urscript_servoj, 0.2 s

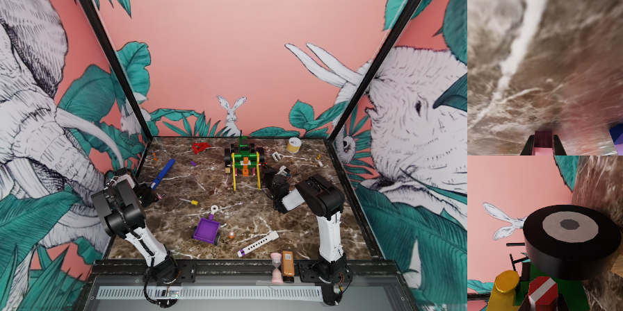R joints 29 123 44 74 12 92, 465 -95 90, 96 27 -8, -8 0 -100, 18. L joints 34 106 64 -44 20 -97, 309 439 16, 24 -25 -94, 76 65 2, 13. Camera -118 71 880, 63 -2 -77, 0 -100 2
servoj([0.4977, 2.1413, 0.7737, 1.2963, 0.2158, 1.5995]) # right
rq_move(206) # right
servoj([0.5890, 1.8480, 1.1146, -0.7614, 0.3532, -1.6946]) # left
rq_move(219) # left

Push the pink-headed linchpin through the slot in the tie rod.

servoj([0.4965, 2.1366, 0.7697, 1.2926, 0.2271, 1.6045]) # right
rq_move(255) # right
servoj([0.5876, 1.8236, 1.1373, -0.8081, 0.3482, -1.6948]) # left
rq_move(255) # left
